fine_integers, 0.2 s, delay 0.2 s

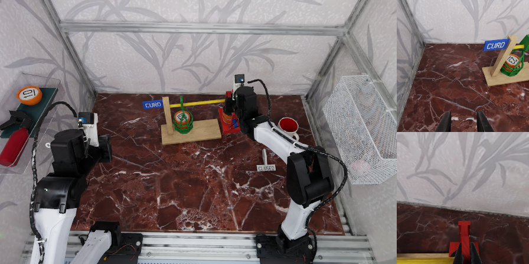R 531 -129 238, 93 14 -34, 15 -99 1, 7. L 246 302 334, 87 0 -49, 0 -100 0, 27. Camera -146 6 945, 57 0 -82, 2 -100 1
53051,-12907,23850,-25013,-1945,-17515,704,24597,30243,33362,-27079,-84,-15922,2742

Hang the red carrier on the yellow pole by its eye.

52025,-6151,23917,-25082,-1894,-17395,0,24598,30244,33369,-27079,-115,-15926,2840
